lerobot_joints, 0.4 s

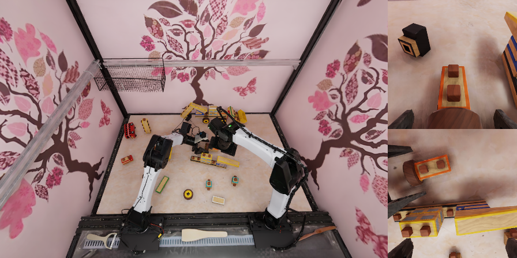R joints 37 107 94 -67 10 57, 329 -97 149, 24 -3 -97, -35 -93 -6, 90. L joints -22 142 98 -13 64 54, 429 -34 35, -12 -92 -38, -99 13 0, 79. Camera -123 63 887, 63 -1 -77, -2 -100 0
{"right_j1.pos": 36.7, "right_j2.pos": 106.7, "right_j3.pos": 94.3, "right_j4.pos": -67.4, "right_j5.pos": 9.6, "right_j6.pos": 56.6, "right_grip.pos": 98, "left_j1.pos": -21.7, "left_j2.pos": 141.6, "left_j3.pos": 97.7, "left_j4.pos": -12.9, "left_j5.pos": 63.6, "left_j6.pos": 54.0, "left_grip.pos": 85}

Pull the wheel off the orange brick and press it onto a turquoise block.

{"right_j1.pos": 36.7, "right_j2.pos": 106.7, "right_j3.pos": 94.3, "right_j4.pos": -67.4, "right_j5.pos": 9.6, "right_j6.pos": 56.6, "right_grip.pos": 99, "left_j1.pos": -21.9, "left_j2.pos": 141.5, "left_j3.pos": 96.5, "left_j4.pos": -11.9, "left_j5.pos": 62.1, "left_j6.pos": 53.7, "left_grip.pos": 43}
